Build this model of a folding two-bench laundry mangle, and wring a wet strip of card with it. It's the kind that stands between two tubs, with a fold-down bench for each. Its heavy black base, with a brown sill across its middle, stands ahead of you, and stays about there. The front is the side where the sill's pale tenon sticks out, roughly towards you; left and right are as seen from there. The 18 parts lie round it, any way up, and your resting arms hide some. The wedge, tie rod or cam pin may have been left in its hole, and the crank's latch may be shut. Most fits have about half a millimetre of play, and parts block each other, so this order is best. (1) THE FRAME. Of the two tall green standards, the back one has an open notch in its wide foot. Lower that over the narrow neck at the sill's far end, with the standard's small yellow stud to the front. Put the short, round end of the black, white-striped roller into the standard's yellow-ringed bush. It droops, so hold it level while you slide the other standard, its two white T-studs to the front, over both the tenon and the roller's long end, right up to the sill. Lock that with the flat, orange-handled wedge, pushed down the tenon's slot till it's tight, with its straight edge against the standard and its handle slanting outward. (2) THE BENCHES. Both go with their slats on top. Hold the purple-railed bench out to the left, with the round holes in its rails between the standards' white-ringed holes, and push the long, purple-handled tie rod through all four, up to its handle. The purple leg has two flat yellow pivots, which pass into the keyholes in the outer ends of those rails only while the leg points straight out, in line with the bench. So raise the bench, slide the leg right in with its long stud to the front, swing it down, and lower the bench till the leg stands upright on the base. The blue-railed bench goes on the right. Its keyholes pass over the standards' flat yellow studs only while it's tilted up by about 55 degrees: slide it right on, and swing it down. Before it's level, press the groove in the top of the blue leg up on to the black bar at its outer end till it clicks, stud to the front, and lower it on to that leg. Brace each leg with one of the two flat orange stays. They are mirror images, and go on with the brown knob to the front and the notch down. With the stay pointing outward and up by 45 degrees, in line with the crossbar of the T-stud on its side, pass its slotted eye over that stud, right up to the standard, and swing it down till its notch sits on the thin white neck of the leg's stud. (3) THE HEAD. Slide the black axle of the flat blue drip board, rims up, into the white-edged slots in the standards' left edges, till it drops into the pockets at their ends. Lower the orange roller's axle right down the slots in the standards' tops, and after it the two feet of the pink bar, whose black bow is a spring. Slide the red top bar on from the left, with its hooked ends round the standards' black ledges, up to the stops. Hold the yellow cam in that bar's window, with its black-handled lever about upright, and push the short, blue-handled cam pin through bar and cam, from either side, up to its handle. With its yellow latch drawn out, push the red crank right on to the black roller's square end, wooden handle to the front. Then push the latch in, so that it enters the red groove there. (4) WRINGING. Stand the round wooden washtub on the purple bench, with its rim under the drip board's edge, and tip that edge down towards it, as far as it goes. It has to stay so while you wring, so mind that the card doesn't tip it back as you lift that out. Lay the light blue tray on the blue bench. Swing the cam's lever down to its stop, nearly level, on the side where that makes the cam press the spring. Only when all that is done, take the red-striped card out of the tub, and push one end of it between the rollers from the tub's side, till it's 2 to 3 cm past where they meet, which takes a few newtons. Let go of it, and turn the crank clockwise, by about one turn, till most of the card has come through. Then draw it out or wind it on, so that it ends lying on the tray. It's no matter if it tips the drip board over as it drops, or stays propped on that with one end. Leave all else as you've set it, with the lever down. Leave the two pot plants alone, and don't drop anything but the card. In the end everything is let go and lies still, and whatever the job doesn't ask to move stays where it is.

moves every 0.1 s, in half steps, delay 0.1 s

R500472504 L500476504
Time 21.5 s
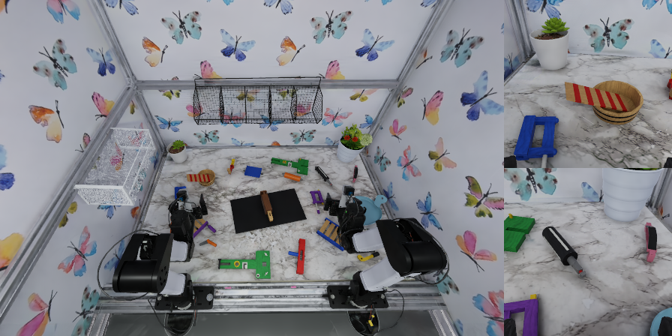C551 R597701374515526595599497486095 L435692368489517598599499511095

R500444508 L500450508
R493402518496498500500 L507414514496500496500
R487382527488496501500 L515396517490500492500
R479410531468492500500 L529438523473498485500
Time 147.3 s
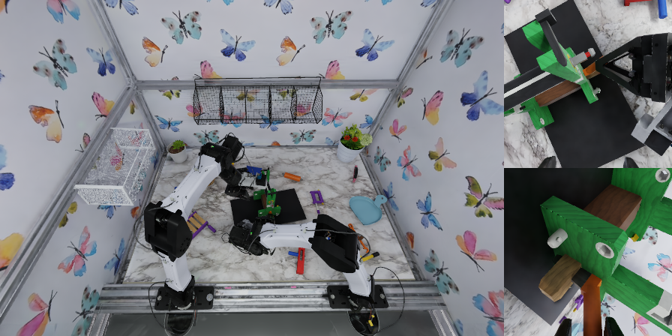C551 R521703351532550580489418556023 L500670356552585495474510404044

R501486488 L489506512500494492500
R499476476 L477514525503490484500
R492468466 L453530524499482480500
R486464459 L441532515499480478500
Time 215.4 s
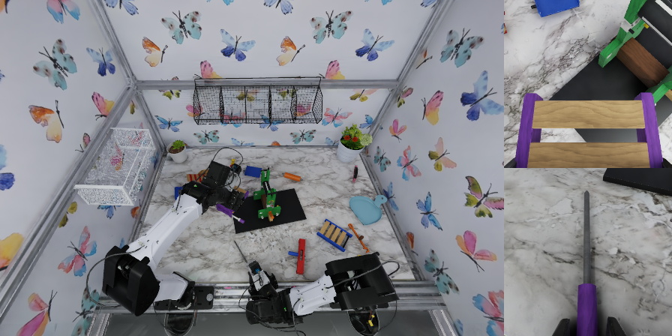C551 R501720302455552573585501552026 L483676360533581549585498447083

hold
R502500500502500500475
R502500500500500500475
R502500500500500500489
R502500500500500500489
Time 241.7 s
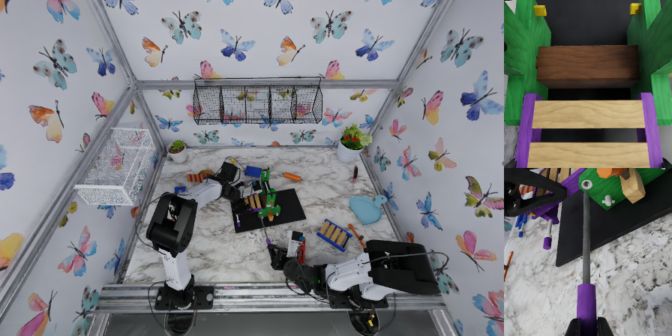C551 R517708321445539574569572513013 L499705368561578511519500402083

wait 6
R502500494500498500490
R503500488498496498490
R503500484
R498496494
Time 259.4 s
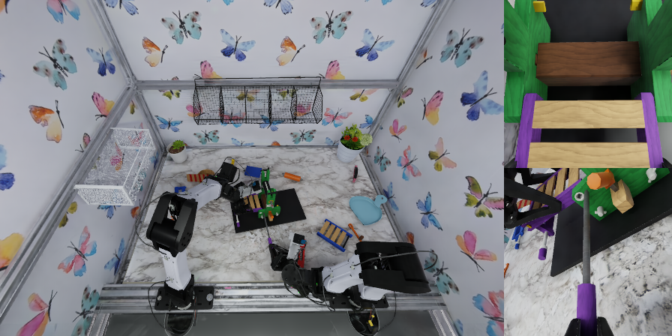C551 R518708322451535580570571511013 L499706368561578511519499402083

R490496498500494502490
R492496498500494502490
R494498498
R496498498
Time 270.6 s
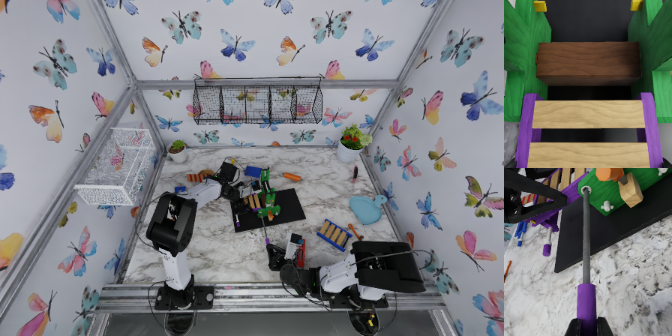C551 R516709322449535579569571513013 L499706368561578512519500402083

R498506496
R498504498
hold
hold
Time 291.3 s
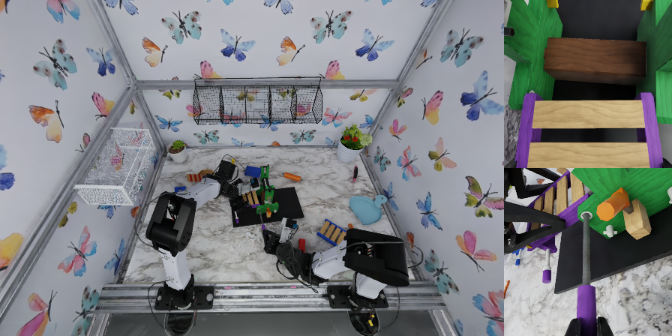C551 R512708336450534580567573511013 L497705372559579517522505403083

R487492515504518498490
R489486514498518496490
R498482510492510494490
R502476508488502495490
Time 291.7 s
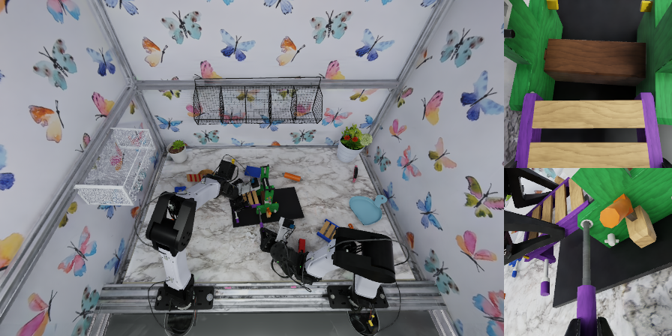C551 R510708338456534583569572507013 L497705372560578518522505403083

R510480508490494500490
R516484509494490502490
R516492509504490506490
R516500509512490507490
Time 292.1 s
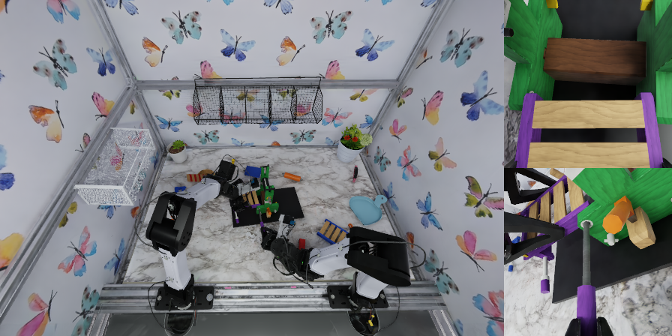C551 R511707338453539579570571506013 L497705372559579518522505403083

R508506506516498507490
R502508506520506505490
R494504504516512503490
R492500498512516499490
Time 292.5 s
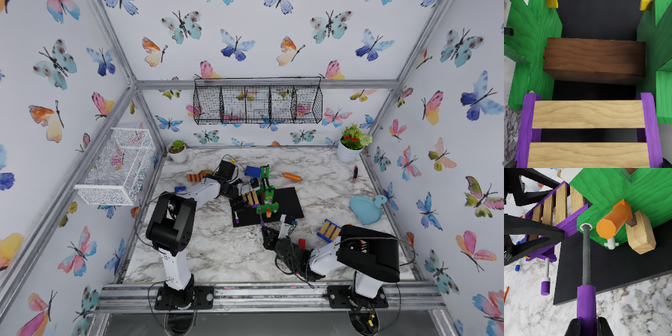C551 R511708339450534580567573511013 L497705372559579517522505403083

R494492498502518496490
R494486500496518496490
R500480500490510496490
R508476500488502495490
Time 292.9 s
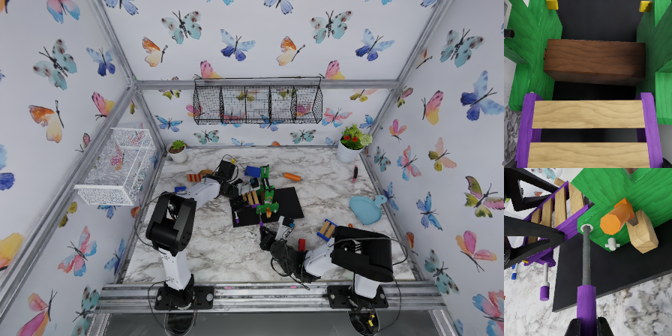C551 R510708340456533583569572507013 L497705372560578517522505403083

R512482499494494500490
R514490499500492502490
R512492501504494504490
R508494500508500504490 L498500504
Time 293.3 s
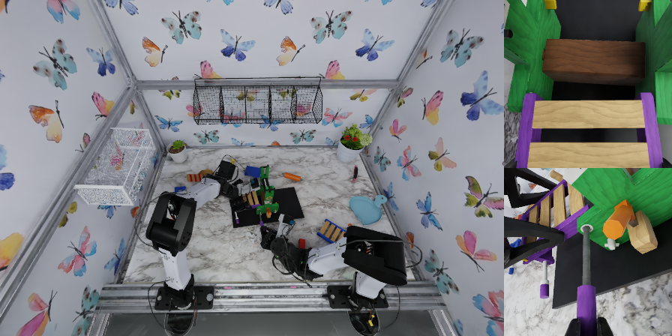C551 R511707339454538580570572506013 L497705372560578517522504402083

R504498498510502502490
R502502494508502500490 L498500504
R500504490506500498490
R502504492
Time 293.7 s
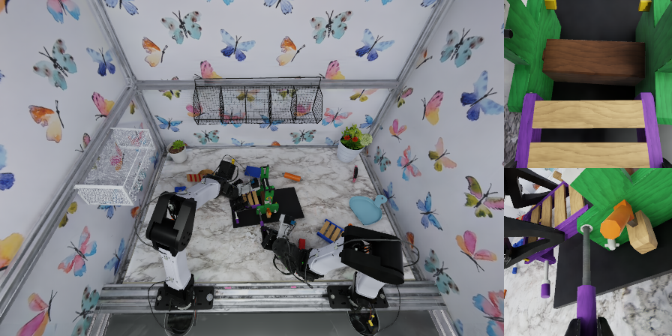C551 R511707339453536580568573507013 L497705372560578517522504402083

R504504494
R504504494
R504504494
R504504494
R504504494
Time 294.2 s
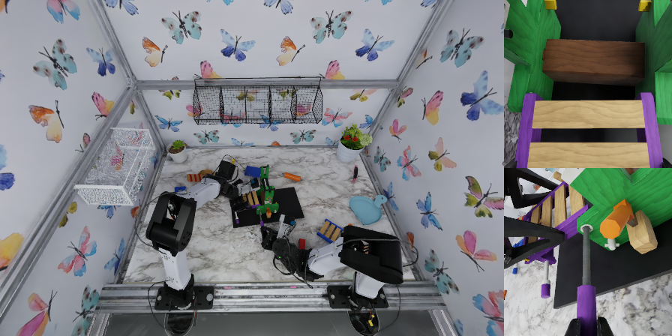C551 R511708339453536581568573508013 L497705372560578517522504402083

R504502494
R504502496
R504502496
hold
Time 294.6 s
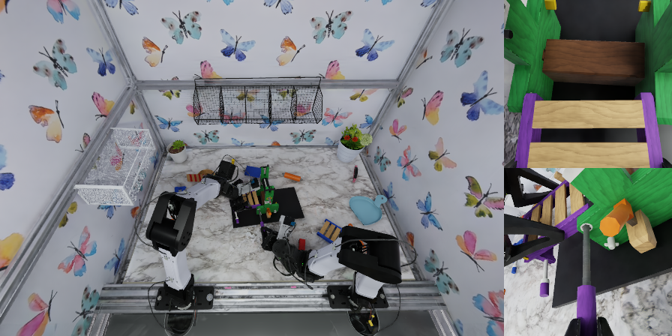C551 R511708339453535581569572509013 L497705372560578517522504402083

hold
hold
R502500504
R502500504
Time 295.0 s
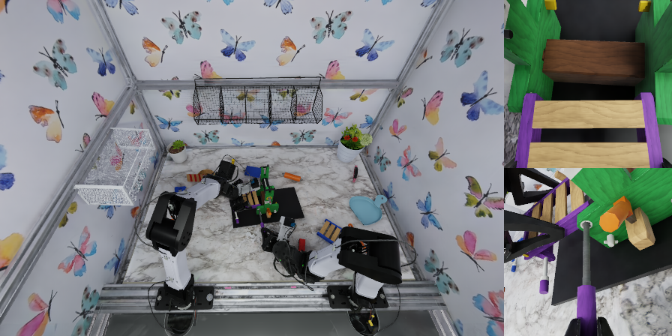C551 R511708338453535581569571509013 L497705372560578517522504402083

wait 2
R500496504500502500490
R502492508502504502490
R501492514
R501492520504504502490
R501490524504506504490
R499490526504506504490
R499490530504506504490
R498490534504506504490
R498490532504506504490
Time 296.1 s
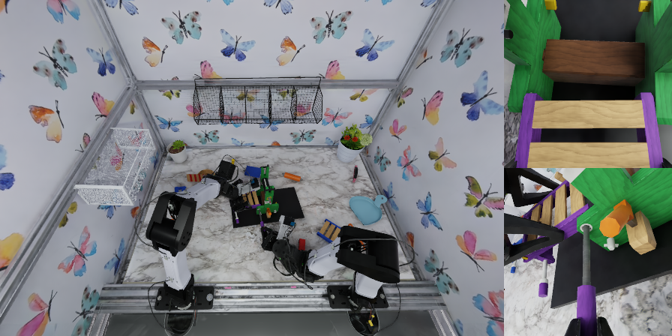C551 R511708339453535581569571510013 L497705372560578517522504402083

R496490534504506504490
R496490534504506504490
R498490534504506504490
R498490534506506504490
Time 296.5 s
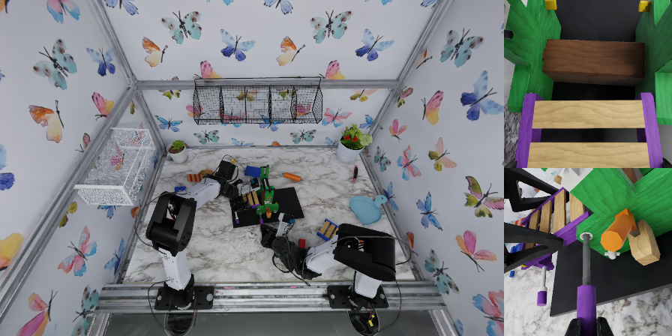C551 R510708342453534582569572510013 L497705372560578517522504402083

R498490534506506504490
R496490534506506504490
R499490528504506502490
R499490522504506502490
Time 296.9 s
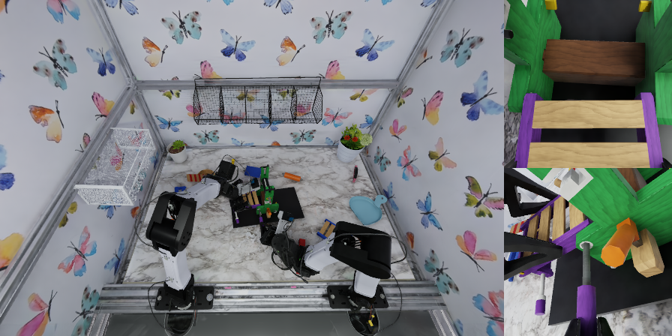C551 R510708345454533582569572510013 L497705372560578517522504402083

R499494516502504502490
R497498512500502500490
R497496512
R497496512
R497496512
R499496512
R499496512
R500496510
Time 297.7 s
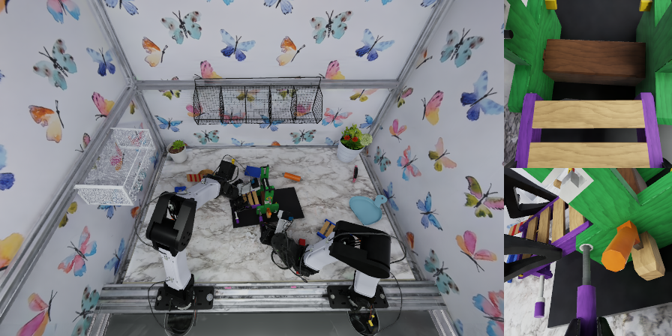C551 R510708345454534582569571510013 L497705372560579517522505402083

R500498508
R500498506
R500498504
R500498504
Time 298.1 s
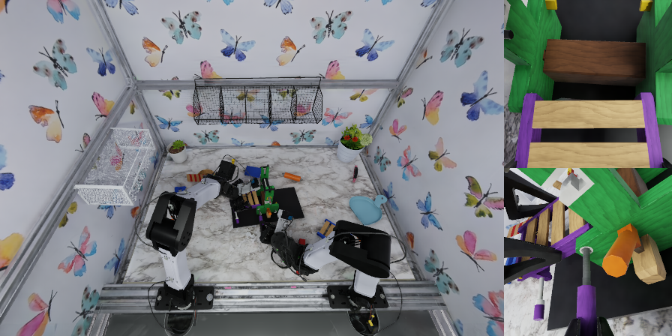C551 R510708346454534582570571509013 L497705372560579517522505402083

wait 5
R500496502
R502494504
R500494510502502502490
R499492516
R497492520
R497492518
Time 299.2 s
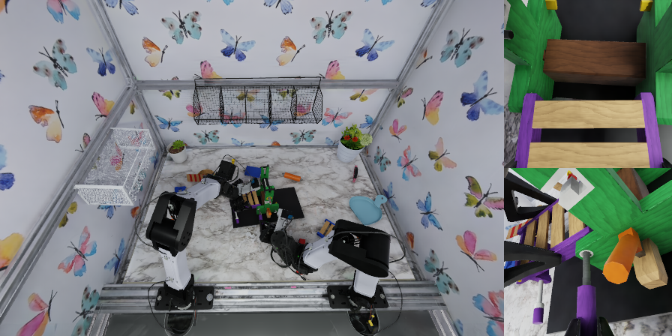C551 R510708347454534582570571509013 L497705372560579517522505403083

R497490520
R497490524
R497490526
R497490530
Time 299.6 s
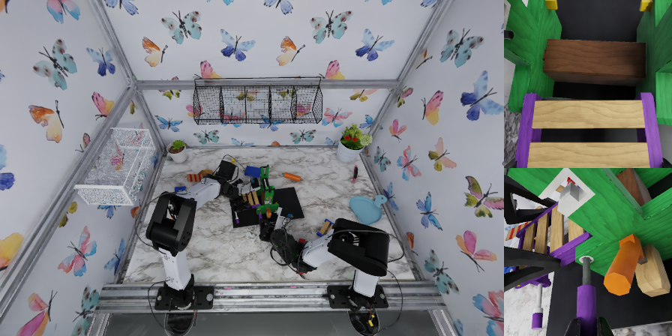C551 R509708348454534582570571509013 L497705372560579517522505403083

R500500500500500500490
R500500500
hold
hold
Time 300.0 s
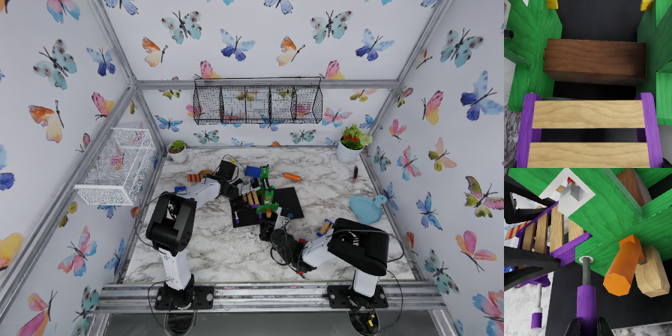C551 R509708348454534582570570510013 L497705372559579517522505403083

hold
hold
L500500500
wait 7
R500500500
hold
hold
hold
hold
hold
R506496506502500502490
R510490510
R507494516508498504490
R505498522512498507490
R497498524512506507490
R491494528510512504490
R489486529502514500490
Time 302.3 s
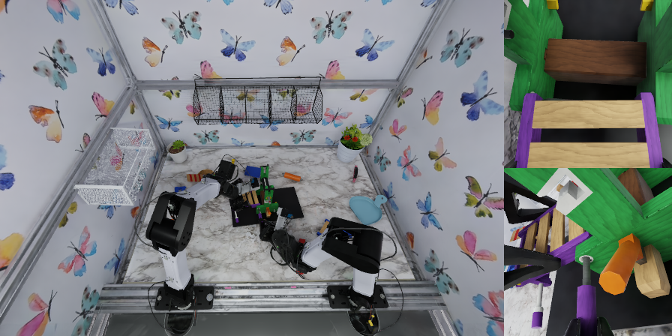C551 R509709349453531583568572512013 L497705373559579518522506403083

R487480531494516500490 L502502494
R495474530488510499490 L504502492
R501470526484504501490 L507504488492498498490
R511472523488496503490 L509504484492498498490
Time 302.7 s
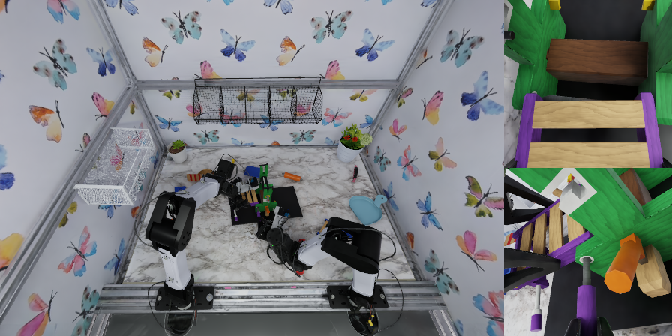C551 R507709350457532584571570509013 L496704374558579520521509403083

R517476523492492508490 L509504484492498498490
R517484523502492510490 L507504484492498498490
R517492521509494512490 L507504484492498498490
R513496521515500513490 L507504486492498498490
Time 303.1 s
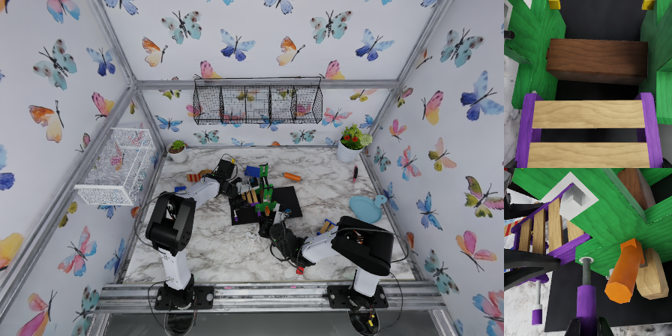C551 R508708351452537580571570510013 L496705374558579520522509403083

R507500520520508509490 L509504486492500498490
R501498518516514505490 L509504486492500498490
R495496518512520501490 L509504486492500496490
R493488518502520498490 L509504484492500496490
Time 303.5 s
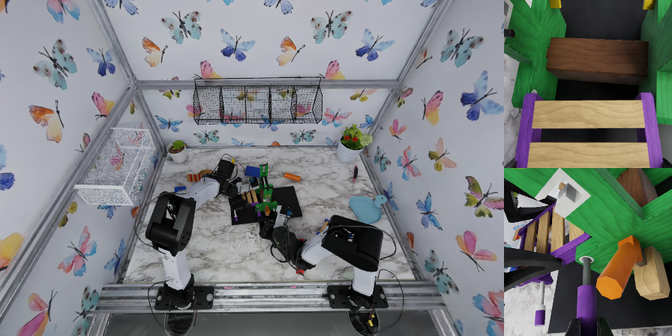C551 R508709351451530582567573513012 L496704374558579520522509403083

R493480518496520496490 L509504484492500498490
R497474520490512498490 L507504486494500498490
R503470520486504499490 L507504486494502498490
R509476520490498504490 L507504486494502498490
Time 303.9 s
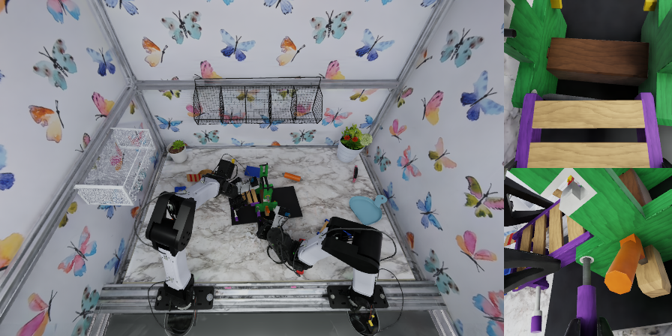C551 R508709351457533584571570509013 L496704374558579520523508403083

R513482521498494508490 L507504486494502498490
R511484519502498510490 L507504486496504498490
R507486518504502510490 L509502486496506498490
R505488518506506510490 L509502486498506498490
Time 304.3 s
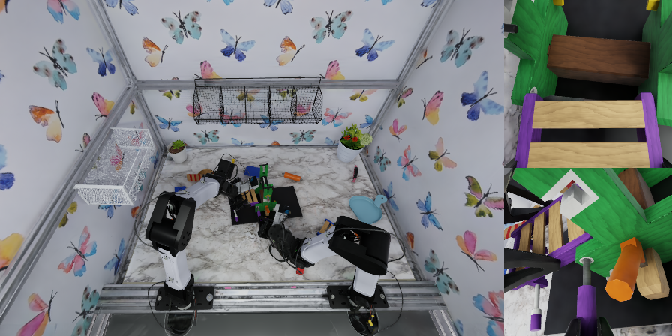C551 R508708351454536581572569509013 L495705374558579520525507403083

R503494514506504508490 L509502486498506498490
R504498510504502506490 L509502486498506498490
R502498508 L509502486498506498490
R502498508 L509502486498506498490
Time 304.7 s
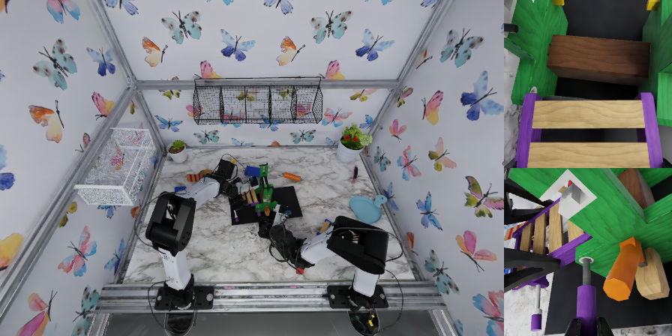C551 R508708351454535581571570510013 L495705374558579520525507403083

R504498508 L509502486498506498490
R504498508 L509502488498506498490
R504498508 L509502488498506498490
R504498508 L509502488498506498490
R504498508 L509502488498506498490
R504498508 L509502488498506498490
R504498508 L509502488498506498490
R505488512504502504490 L509502488498506498490
R509480516506500506490 L509502486498506498490
R509482516512502509490 L509502488498506498490
R511486519518502509490 L509502488498506498490
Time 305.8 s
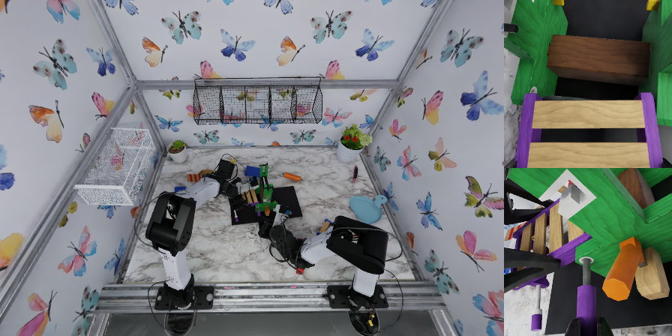C551 R508708351453534581570571510013 L495705374558579520525507403083

R501488522516510509490 L509502488498506498490
R493486524514516505490 L509502488498506498490
R491480528506520500490 L509502488498506498490
R487474531498522500490 L509502488498506498490
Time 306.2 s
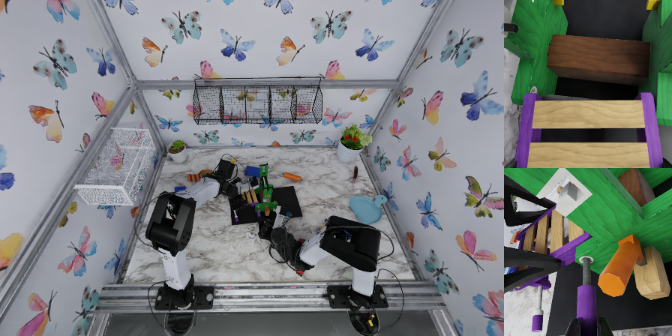C551 R508709351454530583569572512013 L495705374557579520525507403083

R492468538492514502490 L509502488498506498490
R496464542488508503490 L509502486498506498490
R504466538490500508490 L509502484496506498490
R510470539493494512490 L509502484496506496490
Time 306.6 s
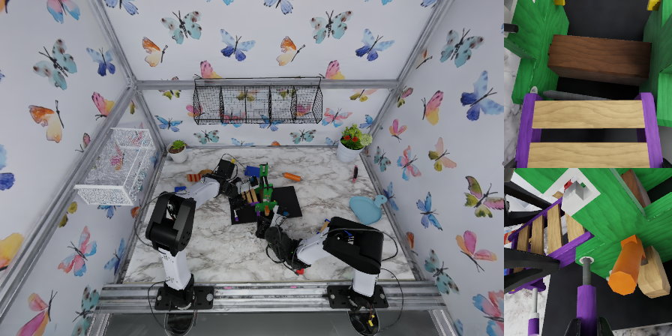C551 R507708351459535584573567508013 L495705375557579521525508404083

R512478537501492514490 L509502482496506496490
R514484535509494516490 L509502482494508496490
R508490532513500517490 L511502480494508496490
R505494530517508515490 L511502480494508496490
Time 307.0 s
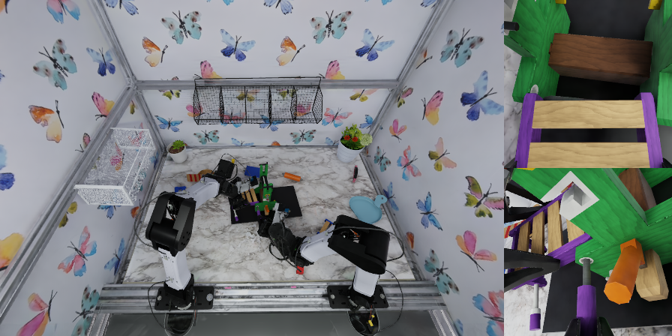C551 R508708352454537581572568510013 L495705375557579522526508404083

R499494530516516511490 L511502480494508496490
R493492526512520507490 L513504477492506496490
R493484524504522502490 L513506475488506495490
R491478524496520500490 L513506475488506495490
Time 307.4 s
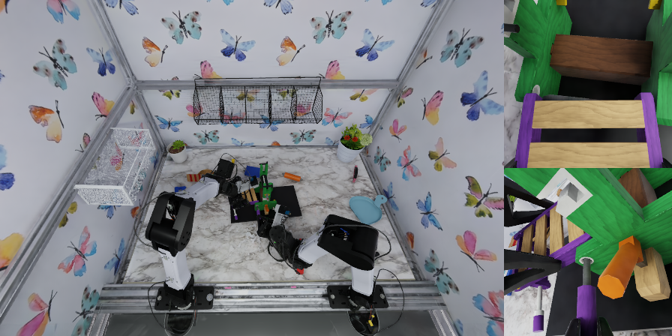C551 R507709353454530583568572512012 L495704376556579524525511404083

R497472526490512500490 L513506473488506495490
R503468526486506501490 L513506475488506495490
R509470526488498505490 L511506475488506495490
R515472527492492510490 L513506475488506495490
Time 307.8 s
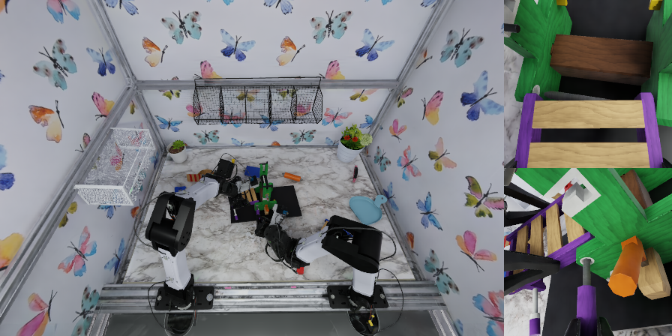C551 R507708353459535584573568508013 L495704376556579523525510404083

R513480525501496514490 L511506475490508496490
R511488525507500516490 L513504475490510496490
R509488524509504514490 L513504475492510496490
R505486522507508512490 L513504475492510496490
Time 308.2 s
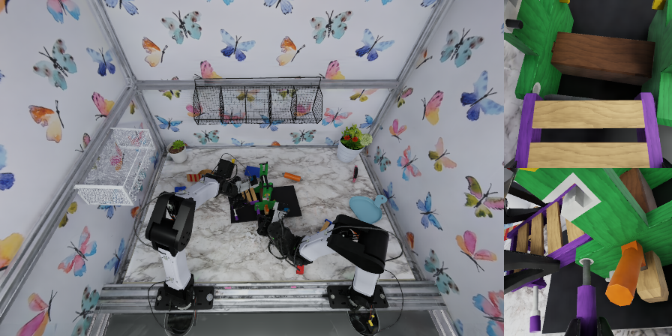C551 R508708353455536582572568510013 L495704376556579524527509404083

R501484522506512510490 L513504475492510496490
R501488518504510508490 L513504475492510496490
R499492514502508506490 L513504475492510496490
R499496512500506506490 L513504475492510496490
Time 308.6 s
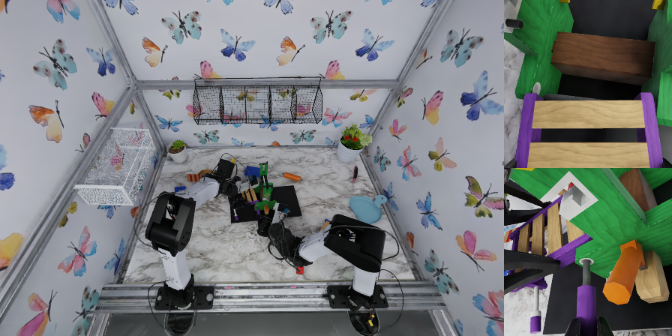C551 R507708353454534582571569511013 L495704376556579524527509404083

R499496512500506506490 L513504475492510496490
R499496512500506506490 L513504475492510496490
R499496512500506504490 L513504475492510496490
R499496512500506504490 L513504475492510496490
R499496512500506504490 L513504475492510496490
R499496512500506504490 L513504475492510496490
R499496512500506504490 L513504475492510496490
R499496512500506504490 L513504475492510496490
R505490512502504504490 L513504475492510496490
R511486515504500504490 L513504475492510496490
R509488520510502506490 L513504475492510496490
R507492526514504509490 L513504475492510496490
R497492528514514509490 L513504475492510496490
R489490531512522507490 L515504473492510496490
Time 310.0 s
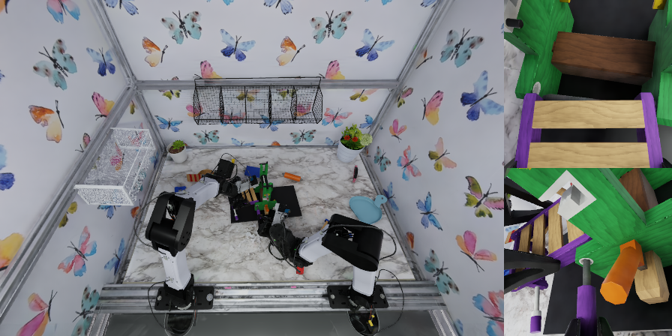C551 R507709353453532583570570513013 L495704376556579524527509404083

R486482535504524504490 L515504473492512496490
R484474539496524504490 L515504473492512496490
R490470540488516503490 L513506473492512496490
R496464538484508505490 L515506471490512496490
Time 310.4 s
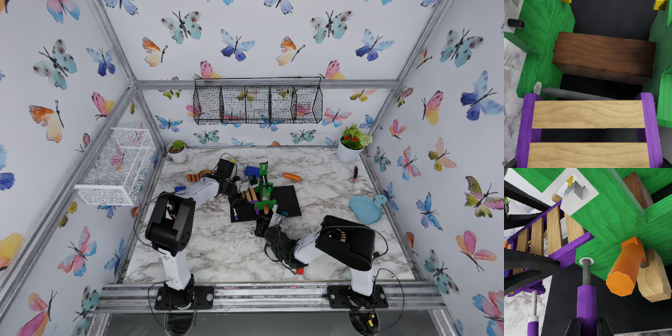C551 R506709354461531587573568509013 L494704377556579525527511404083

R506466534488500509490 L518506467488510493490
R512470535491494514490 L518506467488510493490
R514476535499494520490 L518506467488510493490
R516482533507494520490 L518506467488512493490
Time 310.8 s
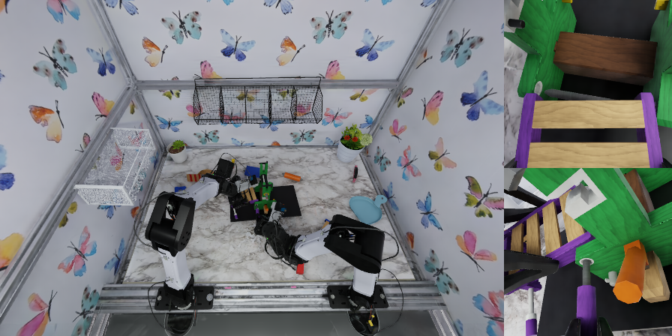C551 R506708354460538583576565508012 L494704377556579525527511404083

R510488533513502521490 L518506467488512493490
R504492532517510521490 L518506467488512493490
R497490530515518517490 L518506467488512493490
R493486530511524513490 L518506465488512493490
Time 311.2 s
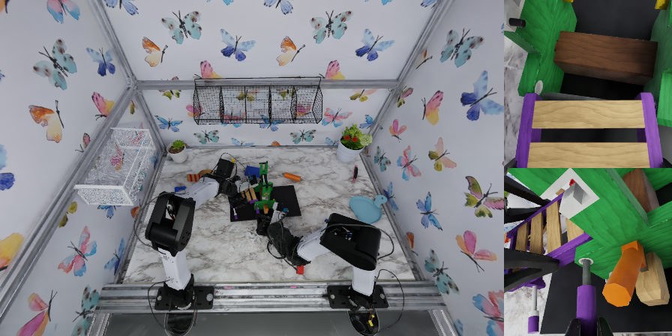C551 R507709354455532583572569513012 L494704377555579526527512404083

R493478528502522508490 L518506463486512493490
R491472530494522506490 L518508463486512493490
R497468530488516505490 L518508463486512493490
R503462530484508507490 L518508463486512493490
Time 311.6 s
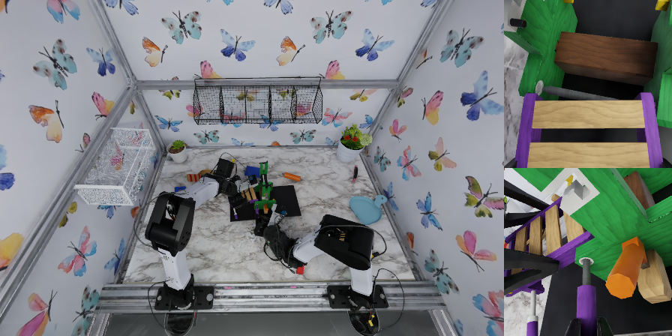C551 R506709355461531586574567509012 L494704378556579526527512405083

R509468528489502512490 L518508463486512493490
R513474529497498516490 L518508463486512493490
R509478528503502520490 L518508463486512493490
R507480526505506520490 L520508463486512493490
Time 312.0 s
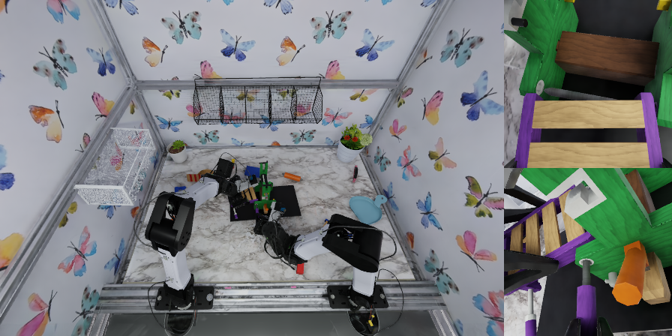C551 R506709355460536584576565508012 L494704378555579526528512405083

R503484520503506518490 L520508461486514493490
R503488518501506516490 L520508461486514493490
R501494512499504514490 L520508459486514493490
R501494512499504514490 L520508459484514493490
